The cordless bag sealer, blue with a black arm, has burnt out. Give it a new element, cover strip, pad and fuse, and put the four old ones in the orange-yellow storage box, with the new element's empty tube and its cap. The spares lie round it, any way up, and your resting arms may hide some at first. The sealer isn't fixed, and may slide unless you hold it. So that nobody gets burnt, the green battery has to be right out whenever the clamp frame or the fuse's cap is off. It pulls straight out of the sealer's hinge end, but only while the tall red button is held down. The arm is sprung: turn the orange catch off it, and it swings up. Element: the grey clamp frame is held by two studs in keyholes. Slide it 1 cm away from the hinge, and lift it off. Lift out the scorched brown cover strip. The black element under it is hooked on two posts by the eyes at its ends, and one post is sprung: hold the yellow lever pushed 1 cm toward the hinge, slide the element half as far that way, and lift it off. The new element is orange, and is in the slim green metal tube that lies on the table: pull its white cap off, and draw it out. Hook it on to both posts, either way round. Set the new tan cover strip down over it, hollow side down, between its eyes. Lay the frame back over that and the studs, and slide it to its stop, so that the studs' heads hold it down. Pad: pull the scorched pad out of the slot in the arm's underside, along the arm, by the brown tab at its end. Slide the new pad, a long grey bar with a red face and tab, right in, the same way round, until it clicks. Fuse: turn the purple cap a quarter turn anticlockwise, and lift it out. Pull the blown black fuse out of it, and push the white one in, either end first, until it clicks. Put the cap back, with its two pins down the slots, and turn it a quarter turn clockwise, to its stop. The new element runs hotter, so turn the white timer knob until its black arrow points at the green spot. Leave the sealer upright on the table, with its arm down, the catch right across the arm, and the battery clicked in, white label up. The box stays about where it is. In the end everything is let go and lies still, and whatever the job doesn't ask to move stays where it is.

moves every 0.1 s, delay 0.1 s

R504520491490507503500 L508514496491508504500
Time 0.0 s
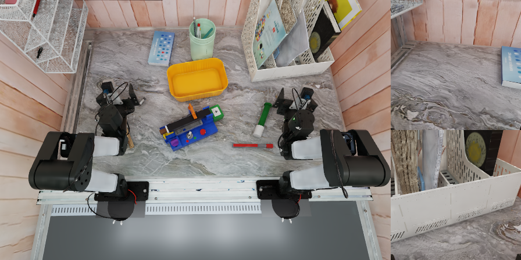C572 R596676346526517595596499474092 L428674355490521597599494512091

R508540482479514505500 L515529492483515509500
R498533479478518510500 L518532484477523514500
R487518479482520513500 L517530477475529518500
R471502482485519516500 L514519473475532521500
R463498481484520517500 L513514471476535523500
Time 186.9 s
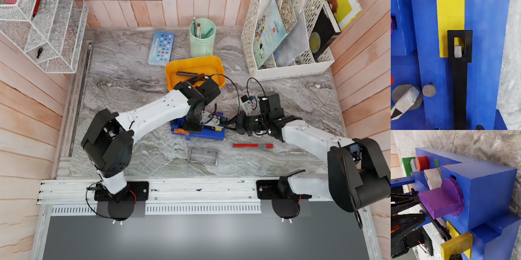C572 R529686316415552509551586492000 L502690315504600496489496401026

R500499505 L502504500
R500499505 L501504500
R500499506 L501504499498499501495
R500499505 L501504499498499501495
R500499504 L501504499499499501492
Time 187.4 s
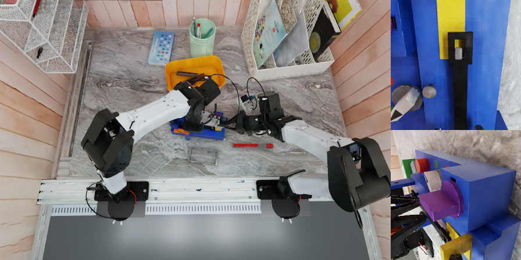C572 R529686317415552510551585492000 L502691315504600495489496401022

R500499503 L502501500499500500492
L502499501500500500492
L502498501500500500493
L502498501500500499494
L501498501500500499495
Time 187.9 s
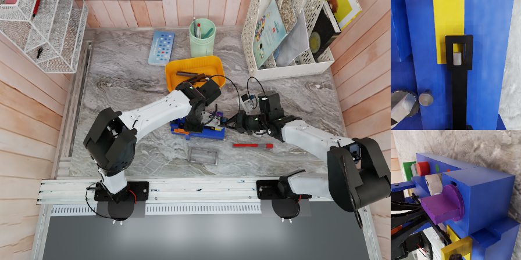C572 R529686317415552512552585493000 L502692315503600495489495401009

L501498500500500500495
L501498500500500500495
L501498500500500500495
L499499501500500499506
L497500502
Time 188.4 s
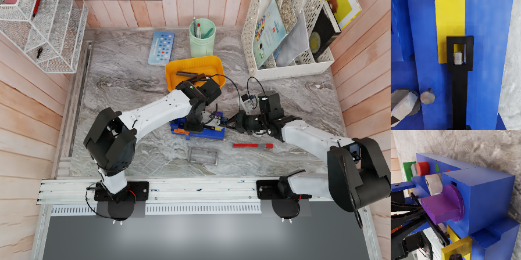C572 R529686317415552512552585493000 L502691315503600495489495401008

L497500502
L498500501
L498498501
L498497500
L498496500
L499494500
L499492500
L498490500
L498491501
L498492501
L499493501
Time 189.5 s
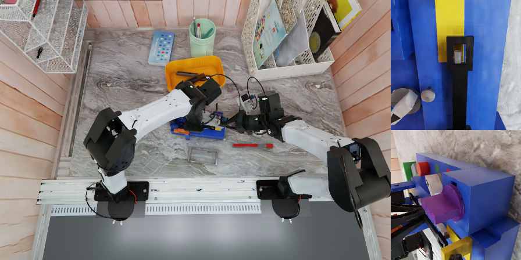C572 R529686317415552512552585493000 L502691315503600495489495401008

L499493501
L499493501
L498494501
L499495501
L499495500
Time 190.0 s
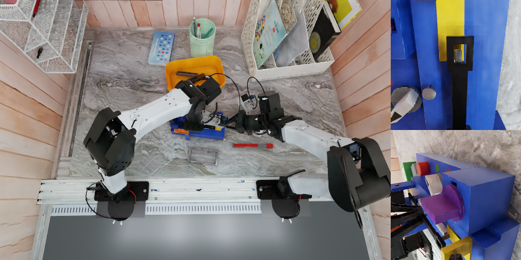C572 R529686317415552512552585493000 L502690315503600494489494401008

L499496500
L499497500
hold
hold
hold
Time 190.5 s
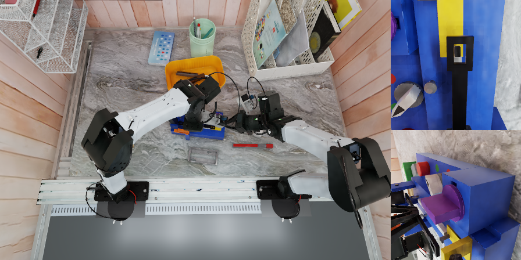C572 R529686317415552512552585493000 L502689315504600495489495401008

hold
R503500499 L498493498499499502500
R506500499 L495485496499499503500
R511505492497498498500 L508468499503501498500
R514509484494496497500 L521456502506502494500
R527509485492501491506 L518458525507496491500
R537507488491506486506 L510467544505489489500
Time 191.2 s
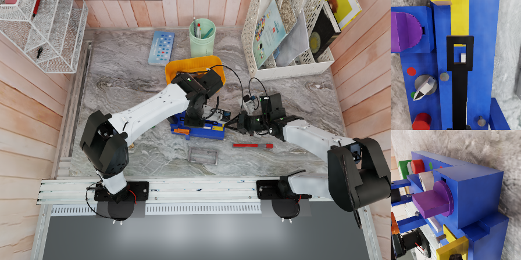C572 R532688316417555509554584490000 L507676318510599500488501401008

R544496490497511476510 L497483560501483490500
R547488489502514468509 L489496570498479492500
R549481486506516461516 L490507568496480494500
R551481484506519457512 L492510560495483494500
R551480488507523456518 L496508556497486494500
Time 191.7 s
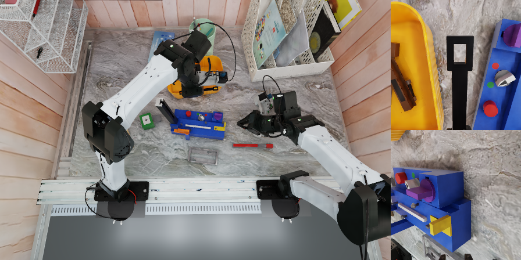C572 R545677315439575527575565488020 L503667346522597509512507401008

R553477492509528457512 L498505557499487493500
R551484496512532461516 L501507558502488492500
R550490498515534464511 L502510559503488491500
R544514495515533467515 L499527542501490493500
R538530493516530469510 L497540528499491495500
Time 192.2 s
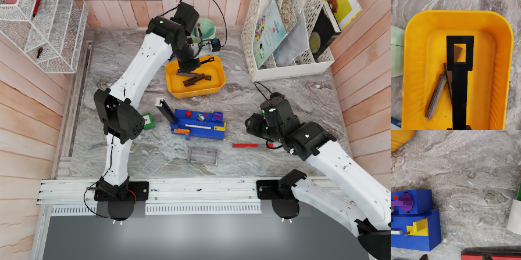C572 R552669311482585550591533477045 L502664370530593520528511405008

R535547489513524469511 L498555512496494497500
R534554488510519470507 L502554508498495497500
R530538495511515476506 L504547507500497497500
R524522500511512483500 L505543505501498497500
R519505505511509490500 L505532506502498497500
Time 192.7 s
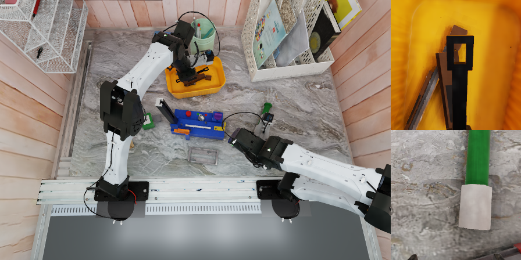C572 R557689305517582555594504465058 L498687368527596512532503405008

R516499505509507494500 L504527505502498497500
R517497503507505494500 L505515507502498497515
R516498501505504494500 L505509506502498497515
R517499499504503493500 L504505506502498497510
R517500499503502493500 L503506504501498498500
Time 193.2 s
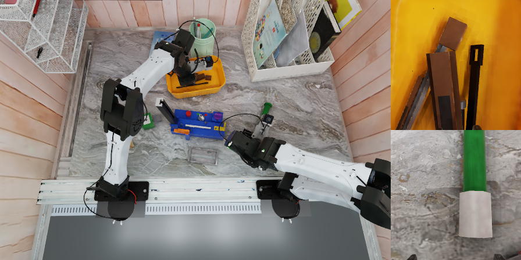C572 R557689306519579559592506461058 L499692369528595513532503405022

R515500499502502493500 L503506503
R511498499502501495500 L502506502
R506498500501501497500 L499503496497498500500
R503499499 L495500489494499502500
L494484486493499503500
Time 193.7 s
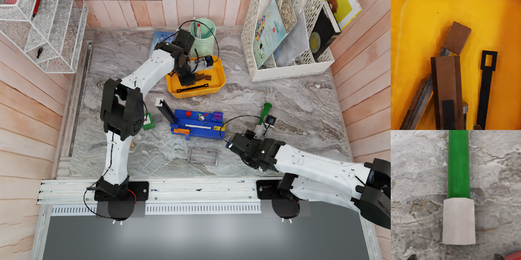C572 R561689306525576560592502460058 L499693369528595513533503406022

L494468486493500503500
L497447498500500500500
L499437505504501498500
L481454493501501500500
L464471480497502503500
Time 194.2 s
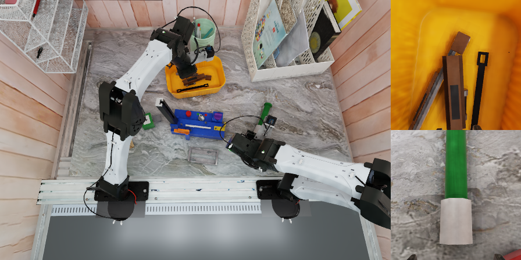C572 R561689306525576560592501460058 L499675371530594516534505406022

L443495464492502506500
L435505460491502507500
L433509458491504507500
L435509459492506506500
L438510455490509505500
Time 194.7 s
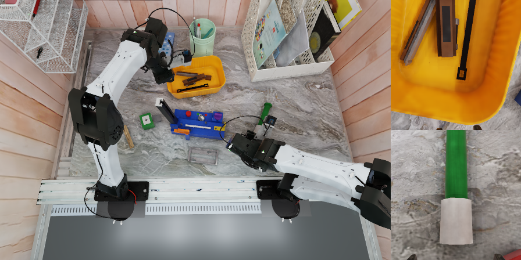C572 R561689306525576560592501460058 L473676357523597505537496407022

L440512449488512504500
L447514449486515500500
L453516448485516496500
L469510452489515489500
L483504452493514484500
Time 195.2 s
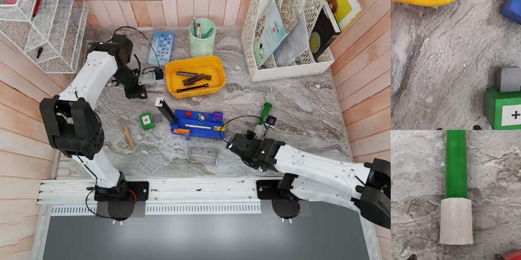C572 R561689306525576560592501460058 L449683341523597489530482406022

L501488457503513479500
L513475462511511476500
L519470468516509477500
L520471474517507479500
L518480483514506484500
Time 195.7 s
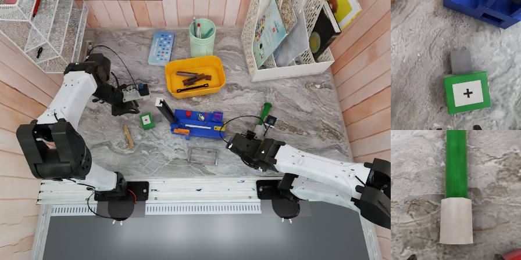C572 R561689306525576560592501460058 L449675325546589498517489402022

L515487489510505487500
L511493495505504491500
L507497497502503494500
L505498498501503496500
L504499497500502497500
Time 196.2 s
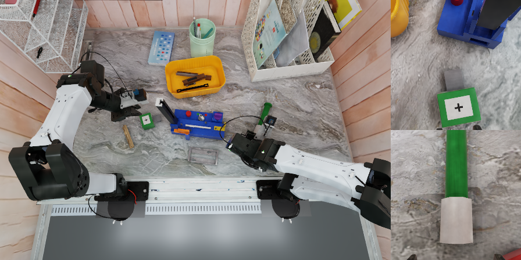C572 R561689306525576560592501460058 L452673324552585504515495401022

L503499496499502498500
L503500495
L502500495
L502500495
L501500496
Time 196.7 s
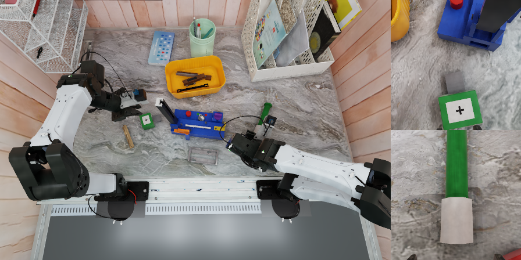C572 R561689306525576560592501460058 L452673324553584503513496401022

L501500496
L500500498
hold
hold
hold
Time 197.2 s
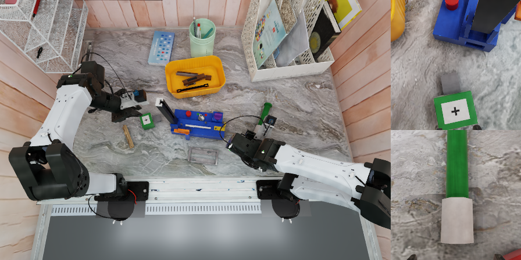C572 R561689306525576560592501460058 L453673323554584502513494401022

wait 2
R498505509502499502500 L500501504495493501500
R496509517503498503500 L500501506490486501500
R502516519502499501505 L498502515485477503505
R510523515500499498505 L497503524481471505505
R512523509498499496500 L496504533476465507506
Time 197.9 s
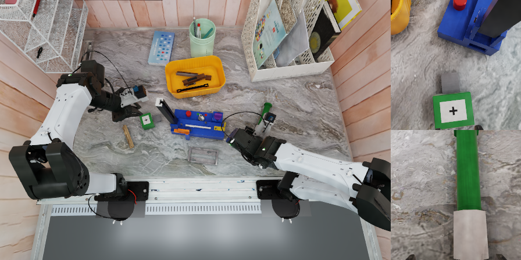C572 R561691311524575561591505459062 L453672326554584501529483406027

R511520507498499497500 L497504537473461509500
R507515505498498498492 L504503537472457510507
R507513503498498497492 L510502534472455510505
R506511500498498497486 L521500528472454511508
R506509499498498497490 L527498525472453511505
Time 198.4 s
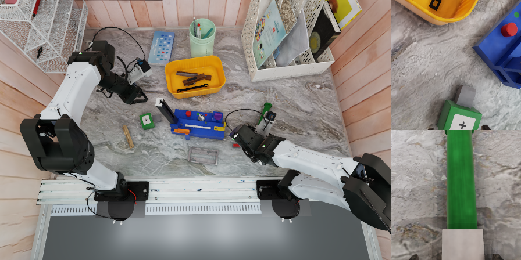C572 R563695313524575561591504459051 L458671340548588497567462437036

R506508498498499497484 L536496520472453513508
R507507497498499497484 L542495516473453514505
R506507496498499497484 L546495517475452514508
R506507497498499497484 L546495519477452514506
R506506496498499498484 L544497517480450513507
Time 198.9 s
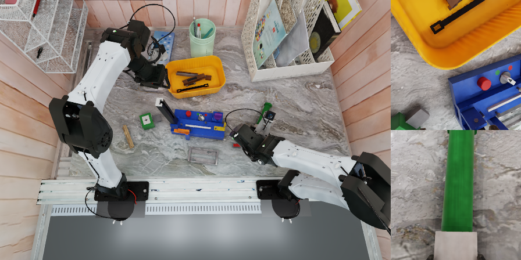C572 R563696314524575561591504460031 L479666349541591492590458488049

R506506496497500498484 L542500512483449513500
R506506495497500498492 L537504492483452514500
R506506495497500498492 L534506479484454514500
R505506495497500498492 L527509471487462514500
R504506495497500499490 L522509472490468514500
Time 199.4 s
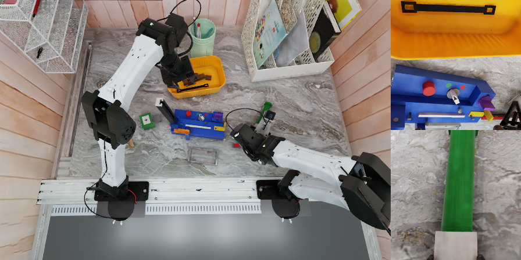C572 R563696314524574562592504460031 L499666344535593490586473543052

R506496491494496494490 L512508480495476512500
R507485486491492490490 L505505487498482510500
R486469487492480486490 L498502496501488508500
R461453493495469486490 L495498502504492506500
R435442498498460489490 L494496505505494505500
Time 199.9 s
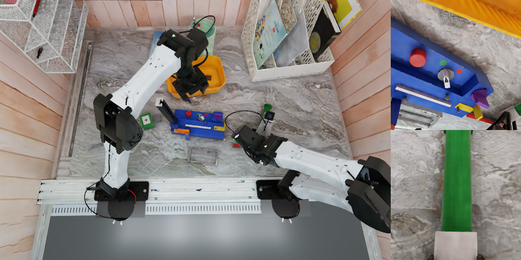C572 R561691310523578559596490475031 L503669338530595487580483557052

R427438499499456490490 L495496504505496504500
R420441496498452493490 L495495505505497504500
R414446493497449495490 L495496504505498504500
R421464503494455497490 L496496505505498503500
R429478514493462499490 L497497504504499502500
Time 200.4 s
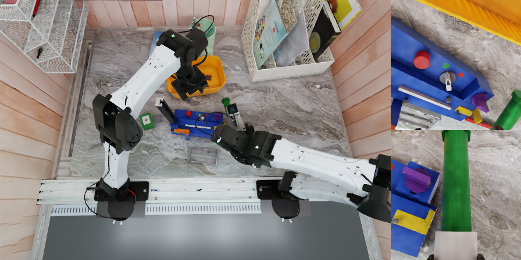C572 R530673310493581558593484534031 L501668339527596490579484559052

R446490521494473501490 L499499503
R457493524496482504490
R467487517499488507490 L501502500
R473481512502493508490 L502502500
R478478508504495509490 L502501499
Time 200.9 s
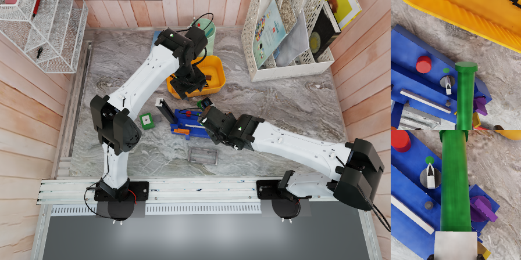C572 R520677315486588545582485555031 L500667340526596493579483559052

R481478508505498508490
R482479509505499508490
R483478509506500508490
R485481509505500507490
R490488506504500505490
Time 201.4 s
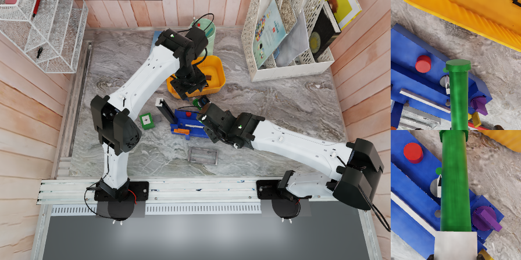C572 R517673317481586547582487556031 L501667340526596493579483559052

R496493503502500503490
R499497501
R500498500
hold
hold
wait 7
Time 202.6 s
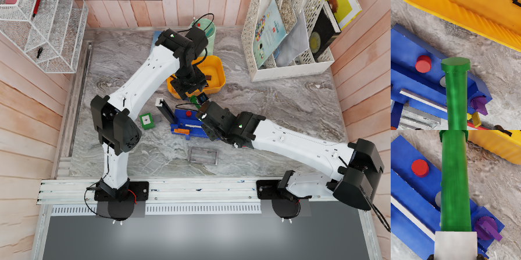C572 R516671317479585548582488556031 L501667340526596493579483559052

hold
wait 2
L502508502498499498505
L503515503497499497505
L504522502495499496500
L505528499493500496500
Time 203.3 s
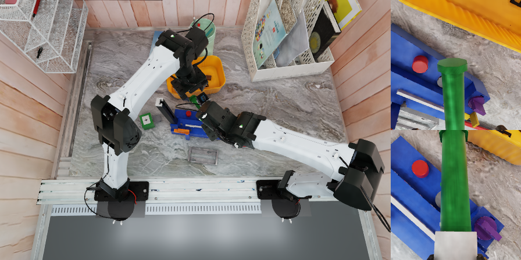C572 R516671317479585548582488556031 L502669340528596492579482559056

L503530499493499496500
L502531500492499497500
L501528500493499497500
L502524501494499497500
L501520499495500497492
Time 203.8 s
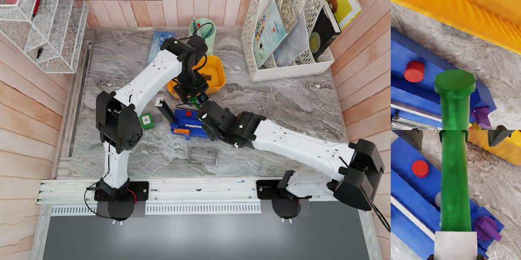C572 R516671317479585548582488556030 L503678339531594486577484561055

L500517500495500497492
L499514500496500498486
L498512500496500499490
L498511499497500500495
L497510498497500500500
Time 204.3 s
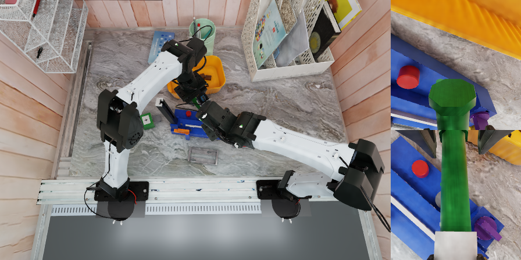C572 R516671317479585548582488556030 L504679339533593485577483562040

L497509498
L497509498497500500500
L497507499497500500491
L498505500498500500491
L499503500499500500482
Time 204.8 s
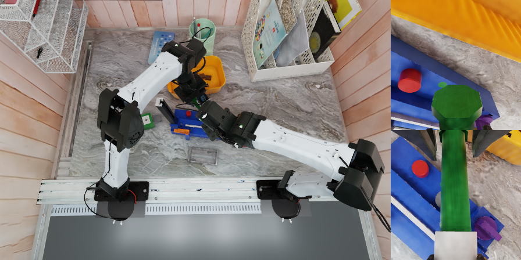C572 R516671317479585548582488556030 L503682339533593483577484562029

L500501499500500500482
L500500499500500500483
L500500499500500500485
L499499500500500501491
L499499500500500501491
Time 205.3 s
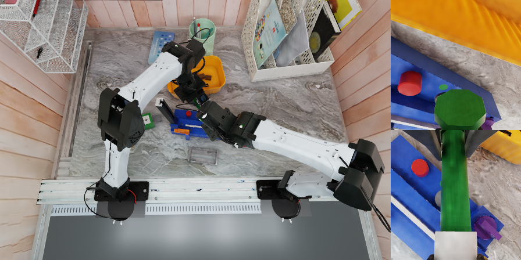C572 R516671317479585548582488556030 L503682339533593482577484562024

L500494501507501505491
L500488502513502509490
R502501498499500499490 L497489506514501509490
R502503496499500498490 L492490511513499508490
R503503495498499498490 L490492513511498506490
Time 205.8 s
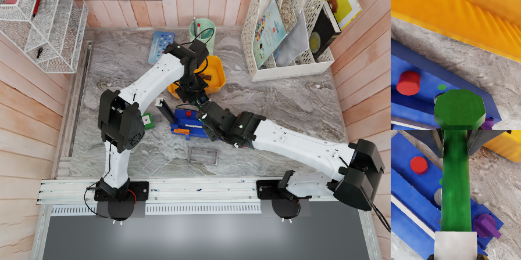C572 R516672317480585548582488556030 L504681339529595487579484559024

R505505494498499497490 L489494514510497506490
R507506493497499496490 L489494516510497505490
R508507492496499496490 L487494518511497506490
R510507489496499496490 L486495520510497506490
R511506487496499496490 L484495522510497506490
R513506485496499496490 L483495525510496506490
R514505484496499496490 L482496526510496506490
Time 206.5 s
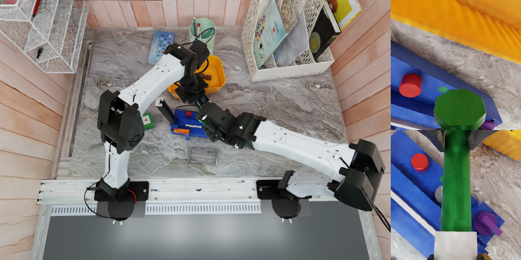C572 R517672315480586547581487558030 L502681341527596490579484559024

R513505486497500496490 L486495524509497504490
R512509488496501495490 L494494516506499502490
R511513490495501495490 L499494511505500501490
R511513492495501495490 L501494509504500500490
R511513493495501495490 L501494508504500500490
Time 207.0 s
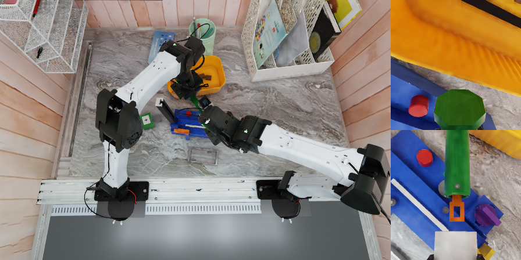C572 R518670313479585548580488558030 L498682345523597495578484561024

R510512493496501495490 L501494507504500500490
R510512493496501495490 L501494507504500500490
R509511494496501496490 L501495507503500500490
R505507496497500497490 L501495505
R502504498 L501498503
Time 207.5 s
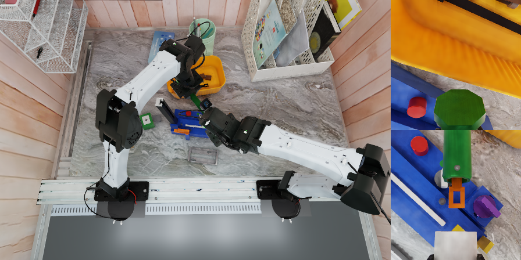C572 R520672312482587546580486558030 L499680347524597498578482560024

R500502499
R499502499
hold
hold
hold
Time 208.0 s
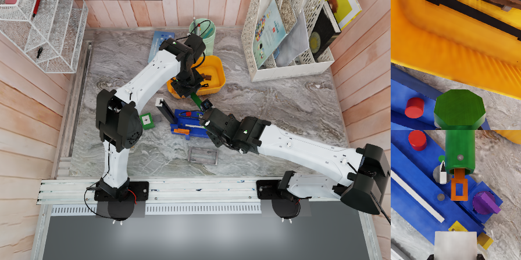C572 R520673312483588545580486558030 L499680347523597498578482560024

hold
hold
R500499505499500501490 L493498497498499500490
R500496509498500502490 L487496494496497500490
R504487525497503504490 L471489493493493499490
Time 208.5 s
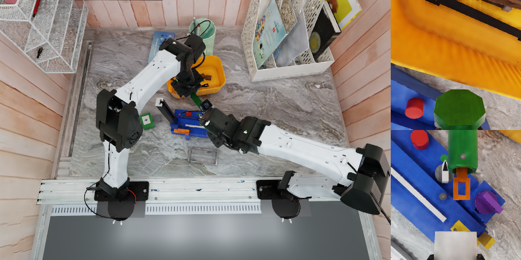C572 R521673313482589543581489557030 L497680348523597498577483561024

R508478540497507506490 L457482491491490499490
R508470554498510507490 L449474493491488497490
R506469557498510507490 L450465494494487495490
R497477554496510505490 L464466492496491494490
R489484550495509503490 L477471489497494495490
